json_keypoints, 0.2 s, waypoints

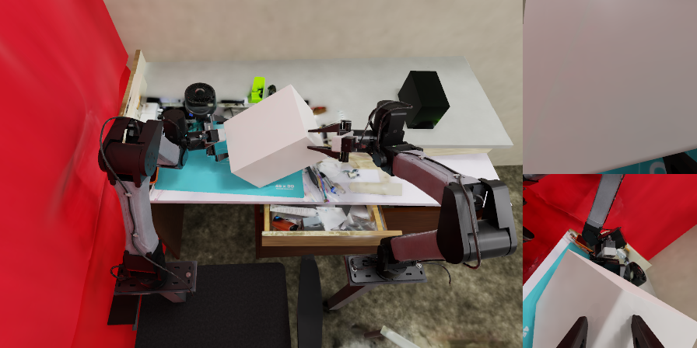R 278 -111 223, 14 98 -10, 73 -4 68, 38. L 397 99 85, 20 -97 -12, -85 -11 -52, 92. Camera -191 45 861, 50 -3 -86, -4 -100 1
{"right": {"points": [260.7, -229.2, 234.2, 256.7, -109.8, 202.9, 299.3, -112.2, 242.4]}, "left": {"points": [373.4, 215.6, 99.5, 349.4, 92.9, 55.9, 444.3, 104.7, 114.2]}}

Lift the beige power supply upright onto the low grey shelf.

{"right": {"points": [261.1, -234.5, 235.6, 264.5, -115.2, 204.5, 307.6, -120.4, 241.7]}, "left": {"points": [369.6, 218.1, 93.2, 340.8, 95.6, 52.2, 439.9, 106.4, 102.0]}}
